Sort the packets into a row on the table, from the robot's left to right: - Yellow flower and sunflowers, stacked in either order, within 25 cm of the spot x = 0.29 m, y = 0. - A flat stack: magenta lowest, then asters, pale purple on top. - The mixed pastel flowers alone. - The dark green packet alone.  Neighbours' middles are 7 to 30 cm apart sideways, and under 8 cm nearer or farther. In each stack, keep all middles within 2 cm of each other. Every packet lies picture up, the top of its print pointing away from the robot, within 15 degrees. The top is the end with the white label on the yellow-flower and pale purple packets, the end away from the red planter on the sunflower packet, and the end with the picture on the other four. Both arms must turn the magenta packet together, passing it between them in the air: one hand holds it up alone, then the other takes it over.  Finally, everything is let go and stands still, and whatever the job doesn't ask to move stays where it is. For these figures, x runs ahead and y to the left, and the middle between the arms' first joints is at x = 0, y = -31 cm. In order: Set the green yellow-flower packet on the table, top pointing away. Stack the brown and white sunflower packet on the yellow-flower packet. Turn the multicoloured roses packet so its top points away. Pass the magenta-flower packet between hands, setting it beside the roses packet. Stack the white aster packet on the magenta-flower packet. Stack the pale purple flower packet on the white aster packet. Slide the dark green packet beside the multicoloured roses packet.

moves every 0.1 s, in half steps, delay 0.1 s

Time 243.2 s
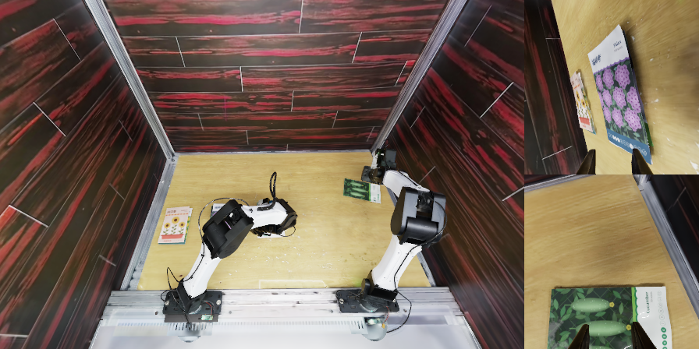C550 R626695410518577561596500471035 L480702356425553539549584479029

R488562474483498504500 L491506489493498504500
R489560475483498504500 L491506489493498504500
R489560475483498504500 L492504491493498504500
R489558478483498504500 L495504491494498502500
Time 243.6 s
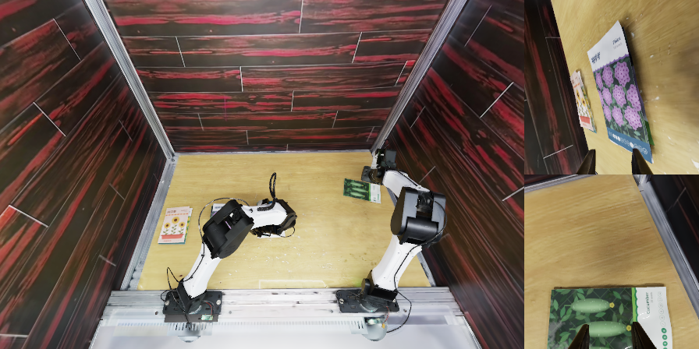C550 R626696410518577561596500471035 L479702356425553539549585478029

R489558478483498504500 L495504491494498502500
R489556478483498504500 L495504491494498502500
R489556478483498504500 L495504491494498502500
R489556478483498504500 L495504491494498502500
R489556478483498504500 L494504492495498504500
R489556478483498504500 L495502494
R490550479485498505500 L496502495
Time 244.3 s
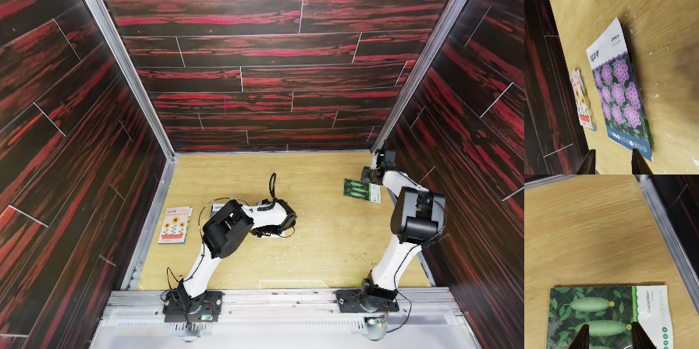C550 R626698409517579558596500471035 L479702355424553538548585477029

R491534484490498503500
R495516491
R496502498
hold
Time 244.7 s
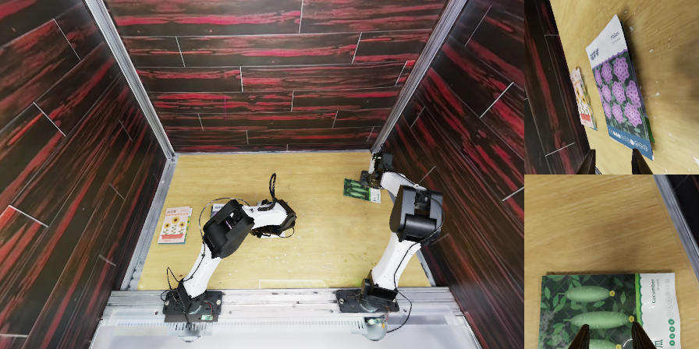C550 R625703407516582555596500471035 L479702355424553537548585476029

hold
hold
hold
hold
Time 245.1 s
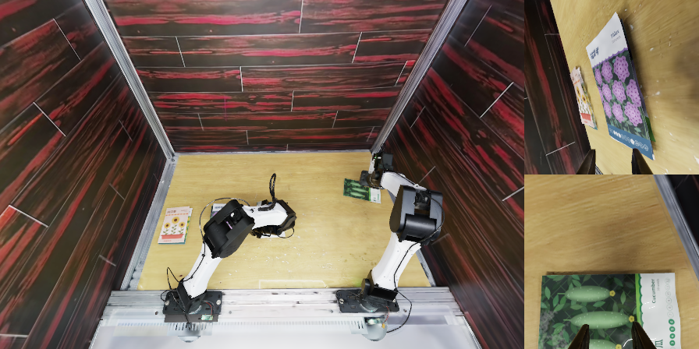C550 R625703407516582555596500471035 L478702355424553537547585477029

hold
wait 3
R507486523506500498500
R512474545510500497500 L501500502
R520488570511500498500
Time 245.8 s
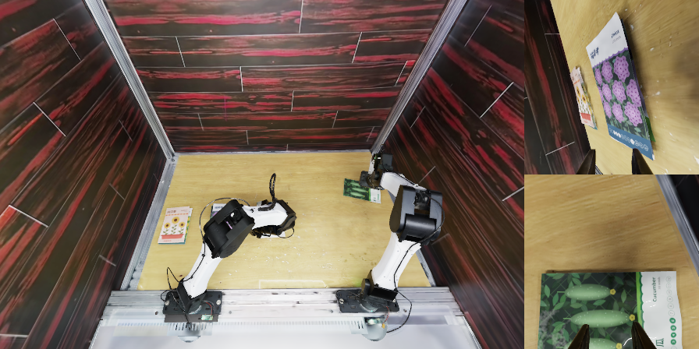C550 R625703407516582555596500471035 L478702355424553537547585477029

R526504589510500497500 L503500503
R526536583504500499500 L503500503
R523560573 L503498503
R516566547500502500500 L504494505502500496500
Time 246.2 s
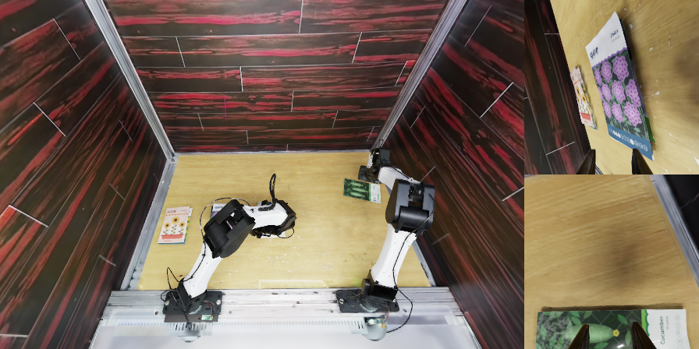C550 R628709419516581556596500471035 L478703355423553537547585476029

R509562529500502500500 L505490506502498493500
R506546513 L502484511505496485500
R504532507504500499500 L497476515509492474500
R499518493504502499500 L480472520508484467500
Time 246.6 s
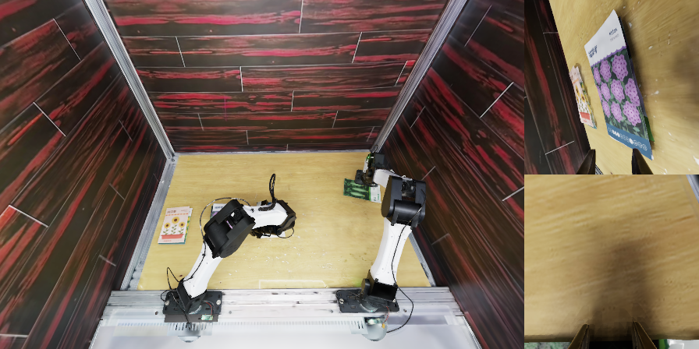C550 R628718421516583554596500471035 L478703355424554535549584477029

R495512478502506499500 L463466518506480461500
R488514449497512500500 L452468518502478456500
R483516425493520501500 L449474514499478456500
R479516402490530503500 L455478512499480453500
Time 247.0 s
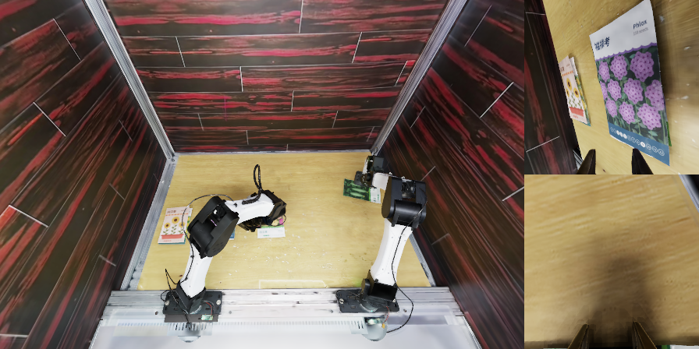C550 R627718418518580558595501469035 L468699356429566524565575485029

R481516392490540503500 L461480513504482452500
R479522383485550505500 L464480510505486451500
R480526378484556503500 L466478513510488450500
R483524388484556503500 L469474516512490450500
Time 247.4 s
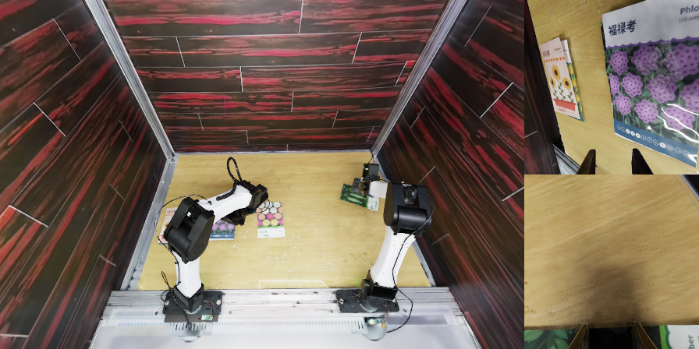C550 R622718405528579554588502453035 L458697356441580514580560494029

R486522394486554502500 L473474518517492452500
R498492436493544501500 L474472519522496452500
R508462469503536500500 L476470521525498452500
R525474489498524501500 L477466522529500454500
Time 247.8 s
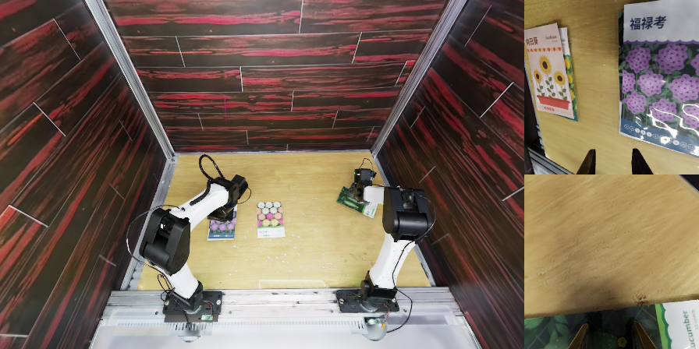C550 R619717397537580548577502437035 L450694355457590513590542504029

R538486502496516501500 L479462528533502456500
R544450520503510497500 L481460527537504460500
R546416532510508497500 L481456530540506463500
R532430522494504502500 L479452531544508465500
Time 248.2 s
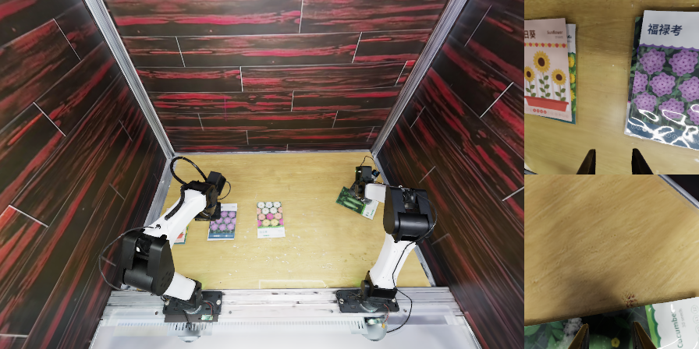C550 R622713398538580546574503433035 L443690354473594520596524513029

R519450510481500508500 L479446534546510468500
R499458490463494521500 L478442532550512473500
R487474469448490534500 L479438534554514477500
R471482438433488544500 L479438528554514483500
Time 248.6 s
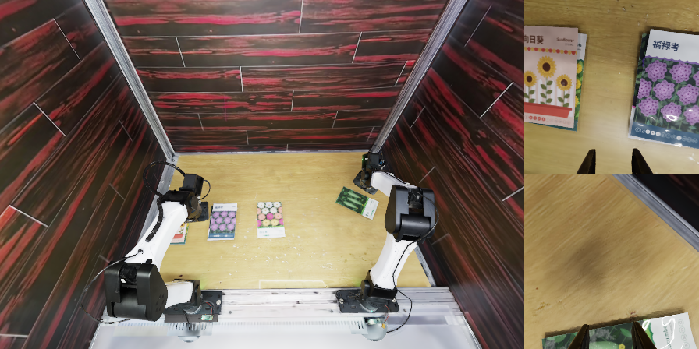C550 R623703403531586541574504433035 L437686353486593534598508517029

R460482413425488554500 L478438527553514489500
R455484399428490551500 L483444523547514494500
R456484396434494549500 L487452522540512497500
R460512410449496536500 L494468518527512501500
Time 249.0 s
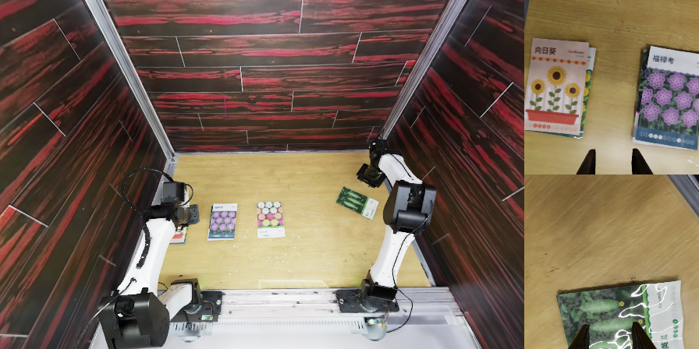C550 R619698397509598517576504436035 L432682350491588547598501518029

R468534432461498525500 L499482514517510501500
R481540456476498512500 L502494514508508501500
R492538475484498503500 L502500511503508500500
R498528486490498501500 L500496516506506500500
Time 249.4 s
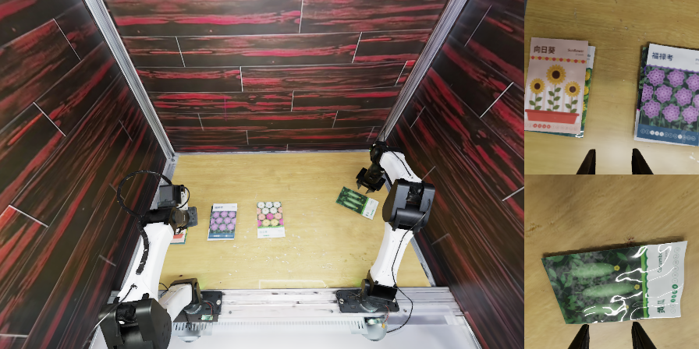C550 R615701390500600504576503435035 L432684349493589545599500516029

R505518496 L500490518510506502500
R502514487492500499500 L498480523515506503500
R499512474487500500500 L500478524517506501500
R501510473487500500500 L500478524517504501500
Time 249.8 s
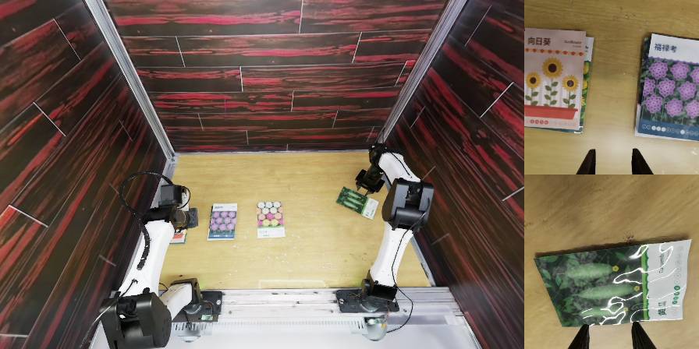C550 R615702391500600504576503435035 L432685348493590542599500515029

R500510476487500500500 L498478523517504501500
R502506480490500501500 L498478523517504501500
R501506483490500501500 L498478523517504501500
R501506483490500501500 L500478524517504501500
R501506483490500501500 L500478524518504503500
R501506483490500501500 L500478524518504503500
R501506483490500501500 L500478524518504503500
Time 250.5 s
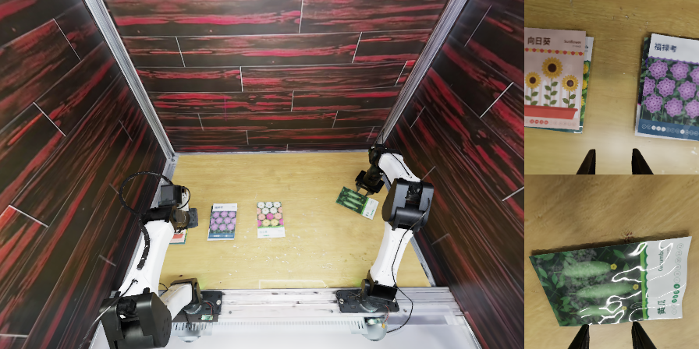C550 R615703390499600503576502435035 L432686348494591542599500515029

R501504486492500499500 L498476525518504503500
R502502490 L498474525518504503500
R503502492 L498476525518504503500
R503500492 L500476524518504503500
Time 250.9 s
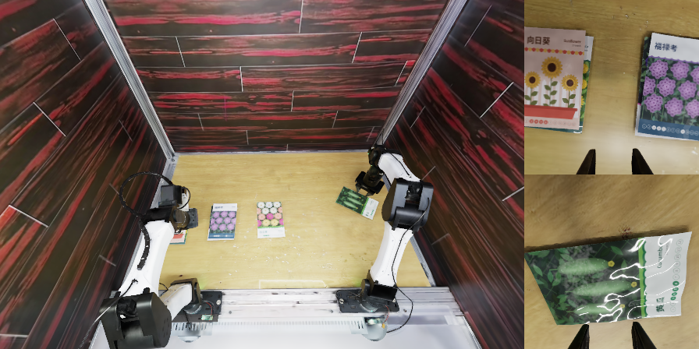C550 R614704389499600501576502435035 L432686348494590542599500515029

R503500492 L500476524518504503500
R503502492 L500476524515504503500
R503500492 L500476524515504503500
R503500492 L500476524515504503500
R503502492 L500476524515504503500
R503500492 L500476524515504503500
R503500492 L500476524515504503500
R503502492 L498478523515504503500
R503500492 L500480518513504502500
R503500492 L500484513510502502500
R503500492 L501490510506502500500
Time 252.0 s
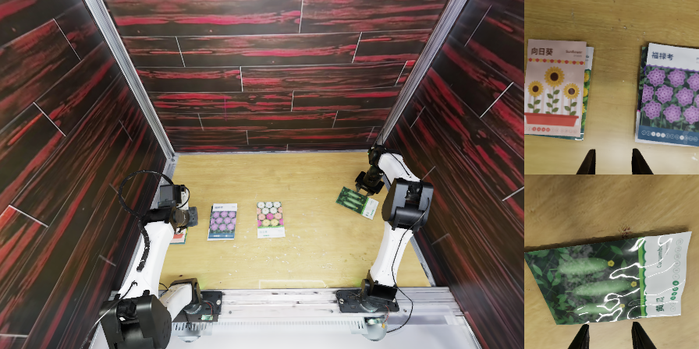C550 R614704389499600501576502435035 L432684350493588547599500514029

R503500492 L501490507
R503502492 L501492507
R503502495 L501492507
R505500496 L501492507
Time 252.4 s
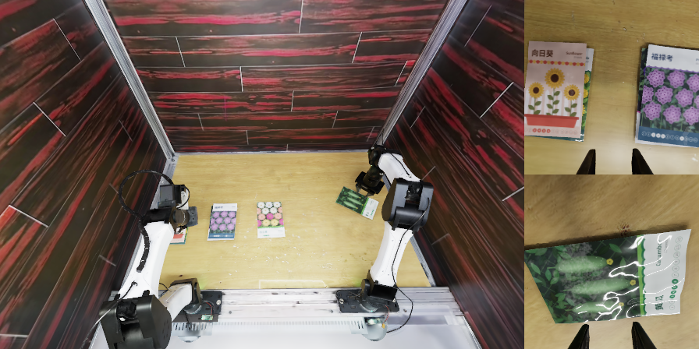C550 R614704388499600500576501435035 L432684350493588547599501514029

R504500499 L501492507
R504498499 L501492507
R506498500 L501492507
R506498500 L500492506
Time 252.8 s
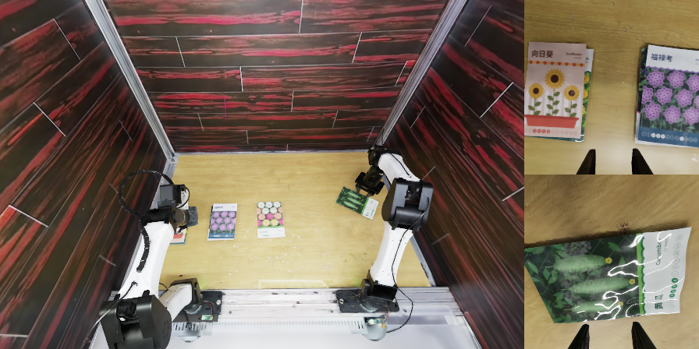C550 R614704388498600499576501435035 L432684351493588547599500513029

R506498500 L501492504
R506498500 L500494503
R504498502 L500494503
R504498502 L500494503
R504498502 L500494503
R504496502 L500494503
R504496502 L500494503
R504496502 L500494503
R504496502 L500494503
R504496502 L500494503
R504496502
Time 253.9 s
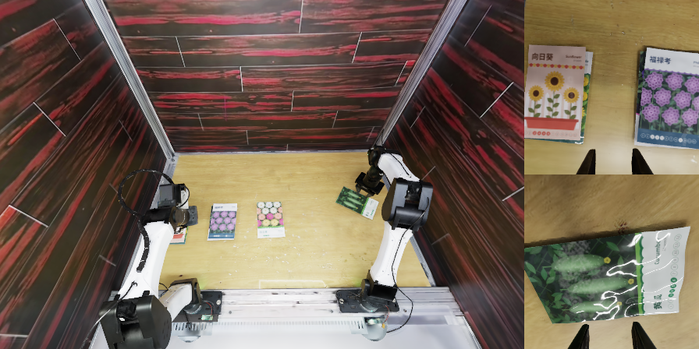C550 R614704388499600499576500435035 L432683351493587548599500513029

R503496503
R503496503
R503498503
hold
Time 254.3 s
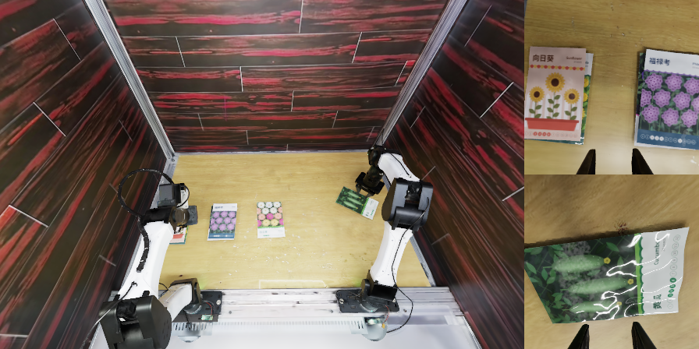C550 R615704388499600499576500435035 L432683351493587549599500513029

hold
R518492521506498498500
R535484541510496497500 L500498500
R546496563510492497500 L501496502503498500500
R555512571506488498500 L501496502
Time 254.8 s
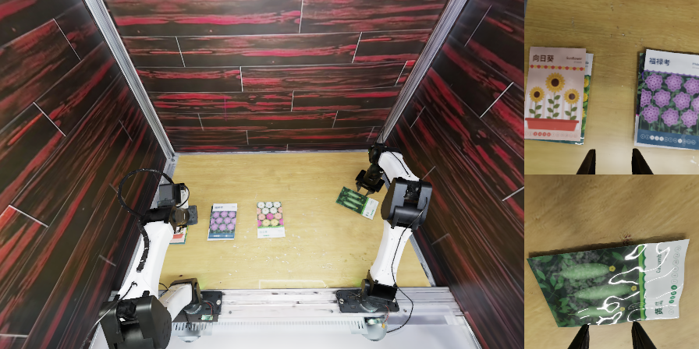C550 R616703392500600502577501436035 L432682351493587549599500513029

R553540562500486497500
R547558552496482498500
R535562538497484500500
R530556538504486499500
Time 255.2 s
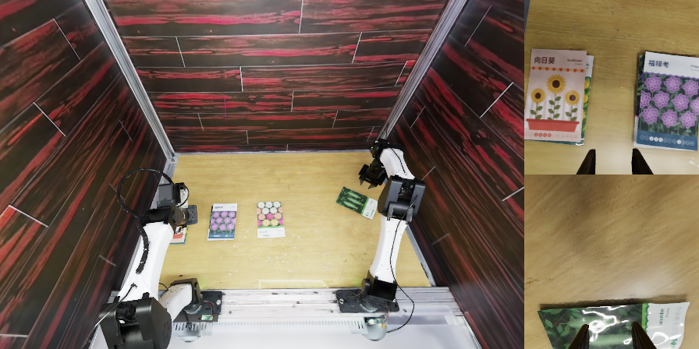C550 R625710405501600504581502441035 L432682352493586550599500513029

R507544515503492500500
R489534502503494500500
R481526490503498500500
R480514483503502500500
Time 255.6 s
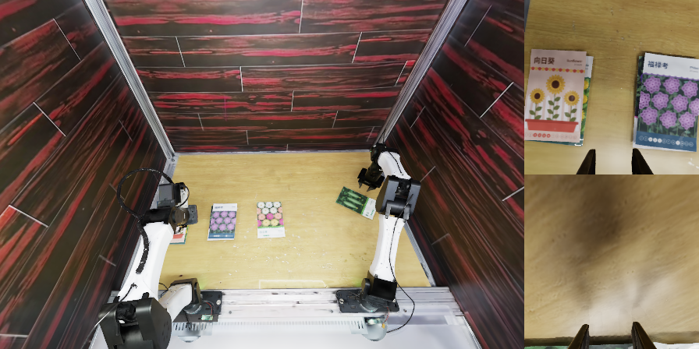C550 R626719404500600500582500443035 L432682352493586550599500514029

R475492474507512499500
R466494458506520500500
R455496436503534503500
R453496427503544503500
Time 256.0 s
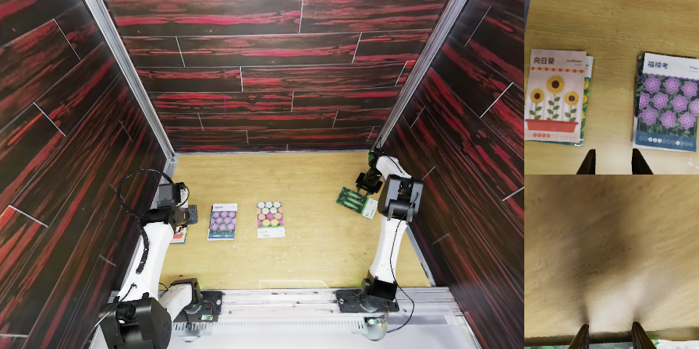C550 R622719398502600503578500438035 L432682352493586550599500514029

R449498425505550503500
R445498426505554503500
R439498429505556503500
R434500432505558503500
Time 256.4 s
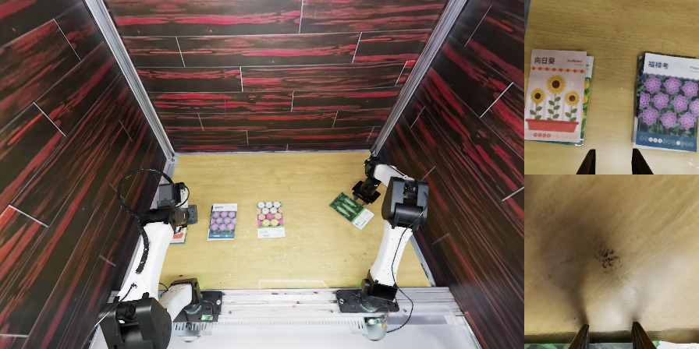C550 R615719385502600502562501422035 L432682352493586550599500514029

R430500436504558505500
R424500436504558505500
R422502440502560506500
R418502438502560506500
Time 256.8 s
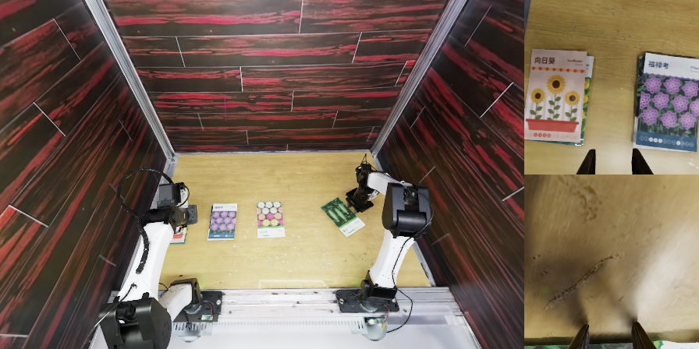C550 R604719376503600503541502409035 L432682352493586550599500514029

R415502444501562507500
R414504445501562507500
R410504450501564507500
R409504452499564508500
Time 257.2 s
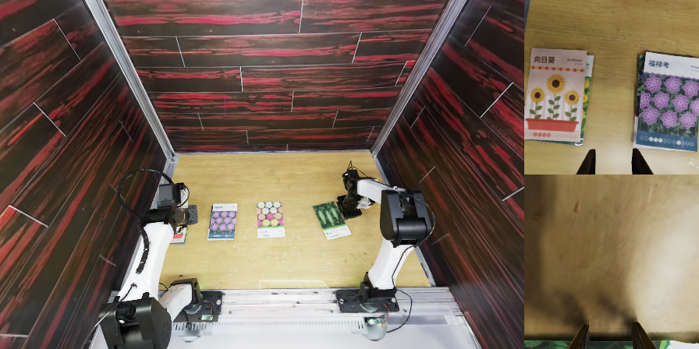C550 R591719369503600504517503402035 L432682352493586550599500514029

R420502450495558507500
R433500447492552506500
R454484471498540507500
R468466493505530506500
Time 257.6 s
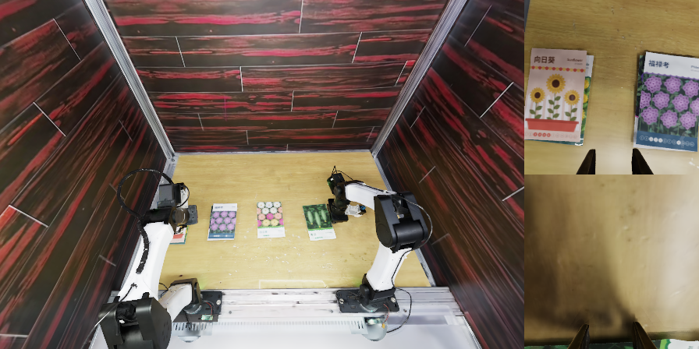C550 R579719365502600503495503400035 L432682352493586550599500514029

R490458503507522505500
R506450510510514505500
R512438508510508505500
R513430500508504503500
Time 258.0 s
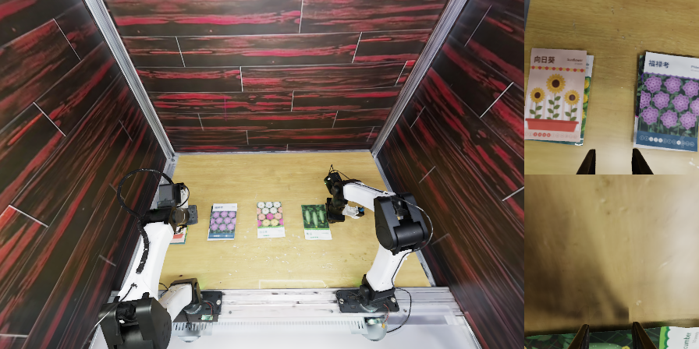C550 R578715365501600504488505401035 L432682352493586550599500514029

R502418490510484502500
R490408485513464502500
R479420473517432499500
R474434467523410496500
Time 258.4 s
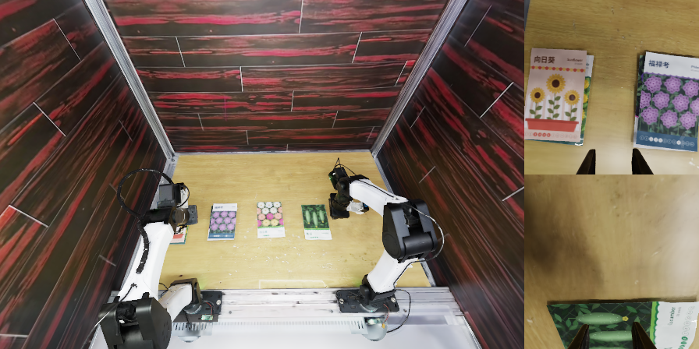C550 R578704365500599510499510401035 L432682352493586550599500514029

R464440465528390492500
R464444467532380488500
R464440473537374484500
R464438476541372481500
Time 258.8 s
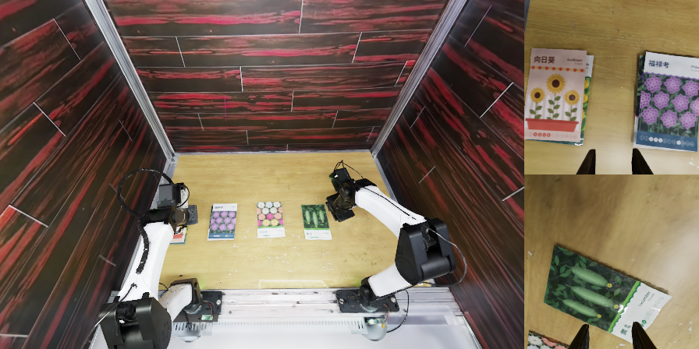C550 R573695360495597522551522417035 L432682352493586550599500514029

R462440474544370478500
R464442473546372474500
R465444472549374471500 L500500500
R465446472552374469500 L498498501
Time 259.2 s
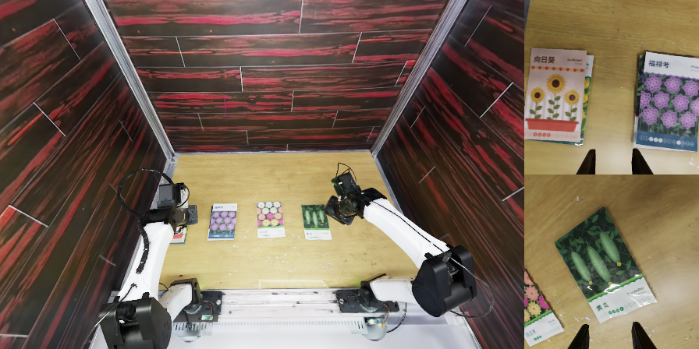C550 R568687354488593536591525466035 L432682352493586550599500514029

R467448473554380467500 L498496504
R467450473555384466500 L498494507503500500500
R473460478548404470500 L498492507
R477470483539422475500 L498492507
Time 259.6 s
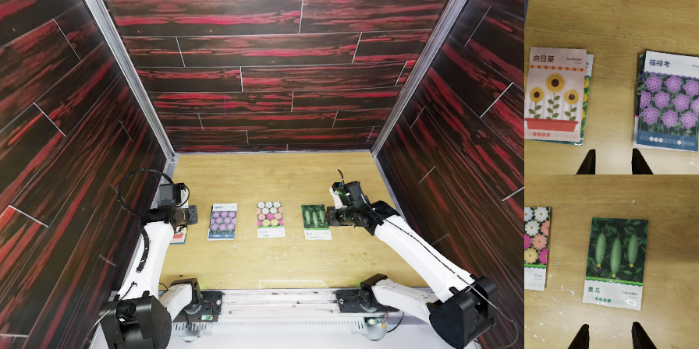C550 R565680348479586547596510524035 L432682352493587549599500514029

R487490485521448482500 L498496501502500499500
R493508482507466486500 L499502498499502498500
R495518485496482493500 L500502497
R497526487490490495500 L500502497
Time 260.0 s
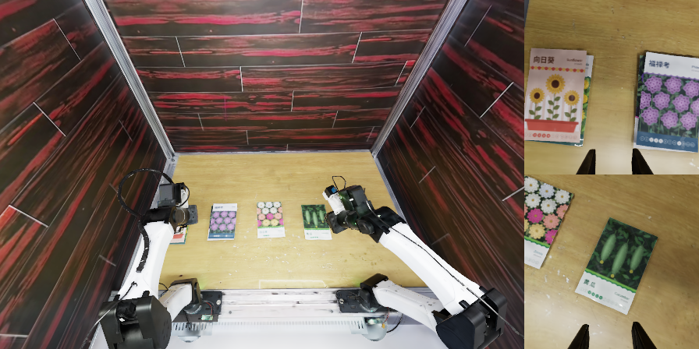C550 R565679346478586547590500543035 L432682352493587549599500514029

R497522490493494498500 L500502497
R495514491 L500502497
R495504494 L500502497
R493502495
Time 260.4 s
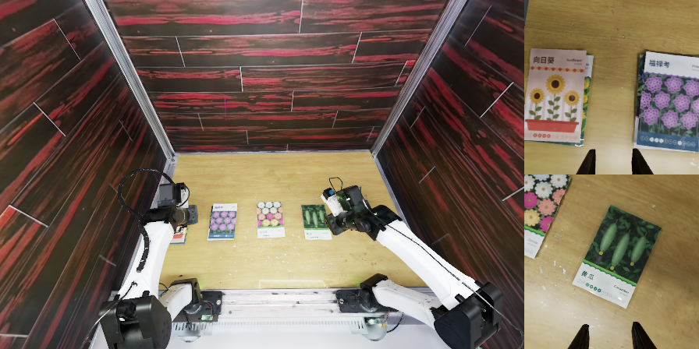C550 R565682345480588543590499544035 L432682352493587549599500513029

R492500497504496505500
R492500497504496505500 L500502497
R492500497504496505500 L499502496
R492500497504496505500
